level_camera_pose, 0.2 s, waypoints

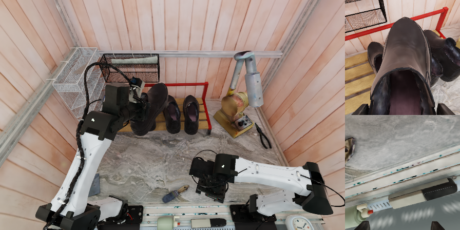R 155 739 170, -7 98 -16, 93 0 -36, 61. L -120 479 452, 27 54 80, 95 1 -33, 68. Camera 871, 1 77 64, 100 -1 0
R539685293493598484593500464061 L470620363527554580595501467068

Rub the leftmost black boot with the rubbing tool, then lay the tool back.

R539685293494598483593500463060 L487624362535559572590501456027
